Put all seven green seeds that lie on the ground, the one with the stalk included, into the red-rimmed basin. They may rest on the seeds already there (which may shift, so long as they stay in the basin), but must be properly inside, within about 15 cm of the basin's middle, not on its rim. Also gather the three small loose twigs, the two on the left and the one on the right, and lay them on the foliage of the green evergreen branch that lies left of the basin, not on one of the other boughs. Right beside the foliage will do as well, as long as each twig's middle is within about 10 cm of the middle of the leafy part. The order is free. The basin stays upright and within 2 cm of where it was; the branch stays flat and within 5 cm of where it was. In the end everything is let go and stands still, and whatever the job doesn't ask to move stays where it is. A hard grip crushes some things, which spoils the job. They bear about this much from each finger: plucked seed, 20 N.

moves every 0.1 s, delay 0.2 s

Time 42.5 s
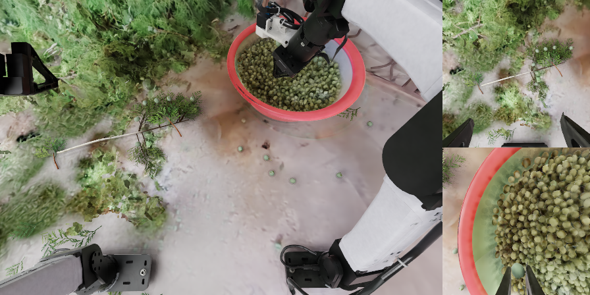C567 R534602343479594526571497570014 L423564300501589545600498503092

R502532501494503502500
R502535499493503501500
R502535498493503501500
R503535497493503501500
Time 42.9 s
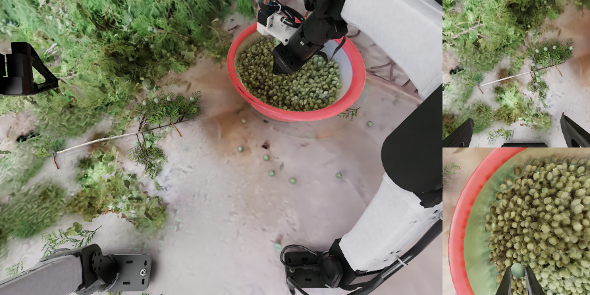C567 R534604346478593529572496569014 L423564300501589545600498503092

R503534497493502501500
R503532496492502501514
R501529496493502501514
R500527495493501501508
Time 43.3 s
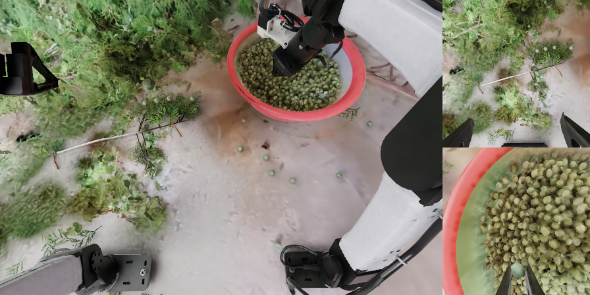C567 R535607347479593528573496568023 L423564300501589545600498503092

R500526495493501501500
R500525495493501501500
R500525495493501501500
R500522495494502501500
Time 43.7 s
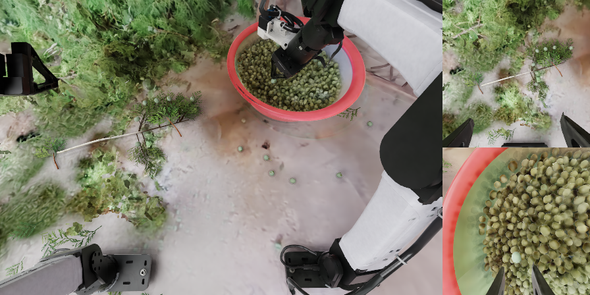C567 R535608347478594528573497568027 L423564300501589545600498503092

R500513497497501501500
R500504499
hold
hold
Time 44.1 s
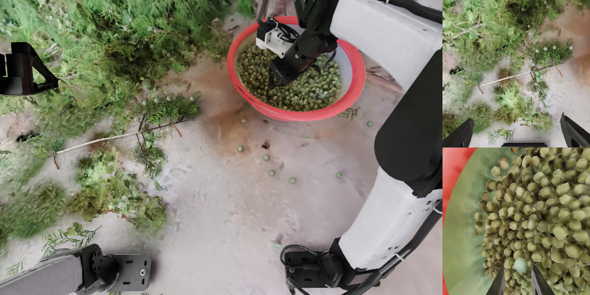C567 R535613345478595523574501568027 L423564300501589545600498503092

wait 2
R498487496
R495476493501501501500
R487461480502503502500
R480444471507504503500
R475442465509504503500
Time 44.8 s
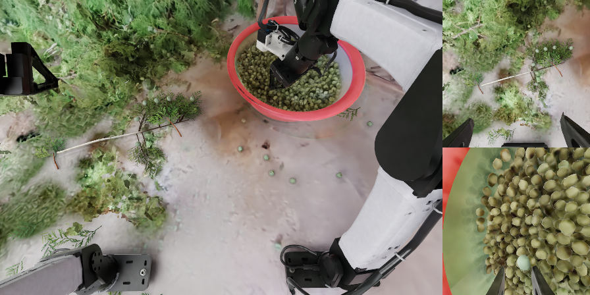C567 R535611341478595520576504565027 L423564300501589545600498503092

R473452461508503502500
R477469461504504501500
R480485461503505500500
R480491461503505500500
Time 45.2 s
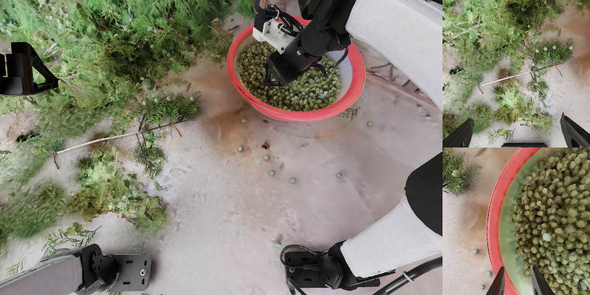C567 R527598331475593527577502564027 L423564300501589545600498503092

R480492462505505501500
R482500466506506501500
R485510469505506501500
R487518470504506500500
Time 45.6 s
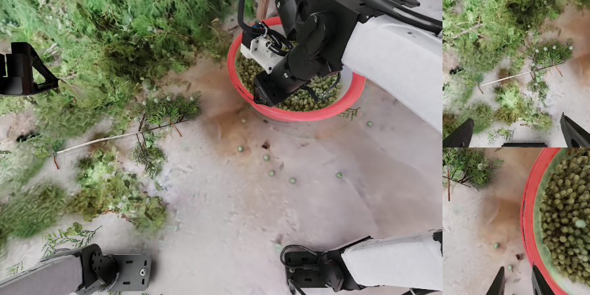C567 R519599319473591530578503562027 L423564300501589545600498503092

R491525476504506500500
R493528481504506500500
R495530484504506500500
R497531487504506500500
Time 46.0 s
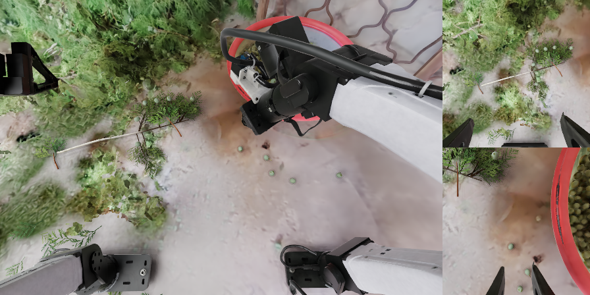C567 R514611310472590534581503559027 L423564300501589545600498503092

R499529491504505500500
R500524494504505499500
R500519496504504499500
R500512497503502498500
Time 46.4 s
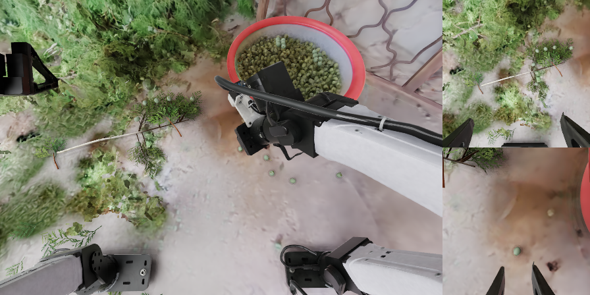C567 R513621307472589537583503555027 L423564300501589545600498503092

R501512498502502498500
R500511500502501498500
R500513499
R500512498501500497500
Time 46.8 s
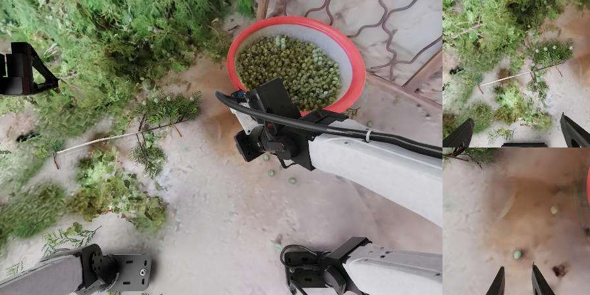C567 R513626306472587540584503554027 L423564300501589545600498503092

R500510499501500497500
R500509499501500497500
R500509500
R500508499
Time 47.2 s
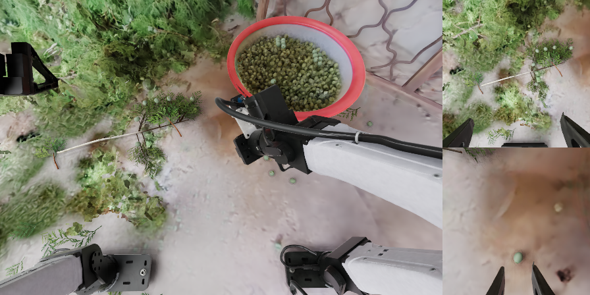C567 R513630306472588539585503553027 L423564300501589545600498503092

R500505499
R500502499
R499500500502500498500
R499500500502500498500
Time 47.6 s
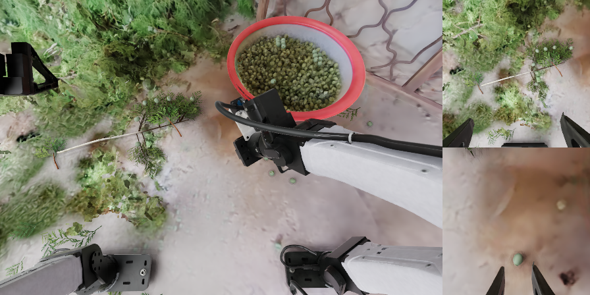C567 R513631306472588539585503553027 L423564300501589545600498503092

R498507500502500498500
R497513501502500498500
R499517500
R501518498
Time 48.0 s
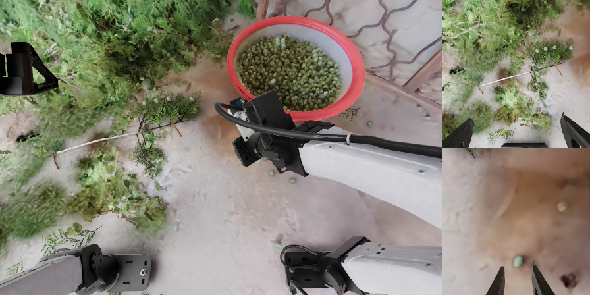C567 R512632306472587541585503553027 L423564300501589545600498503092

R501512499
R501507499
R500503500
hold
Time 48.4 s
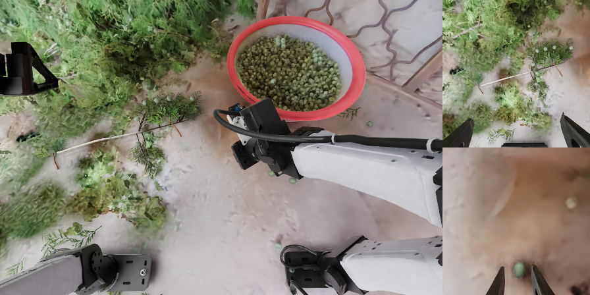C567 R513637306473588540585502553027 L423564300501589545600498503092

hold
hold
R500501500501500498495
R500501500501500498495
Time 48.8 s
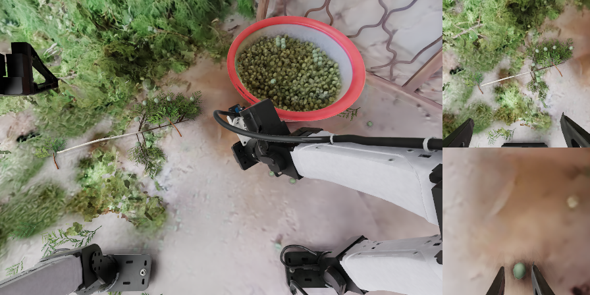C567 R513637306473588540585502553027 L423564300501589545600498503092

R500500500501500499495
R500500501500500500495
R501500500500500500495
R500500500500500500495
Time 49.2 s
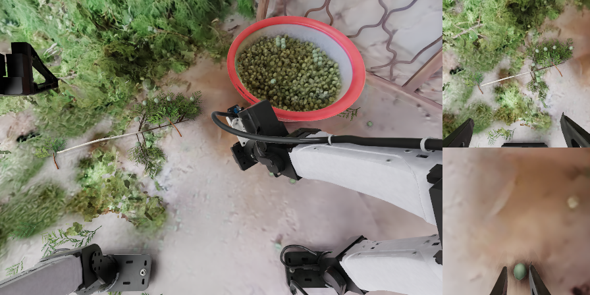C567 R513638306474588541585500553020 L423564300501589545600498503092

R500500500500500500495
R500500500500500500495
hold
hold
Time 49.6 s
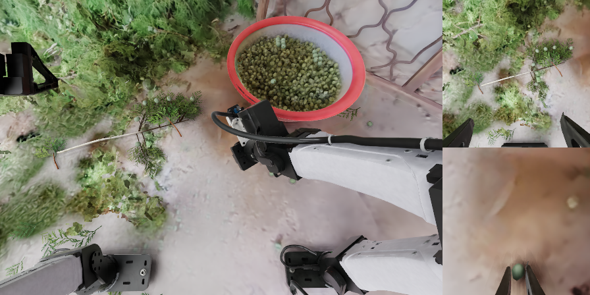C567 R513638306474588541585500553014 L423564300501589545600498503092

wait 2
R500492500
R500483500
R500464500
R497445504
R491448513506500504500
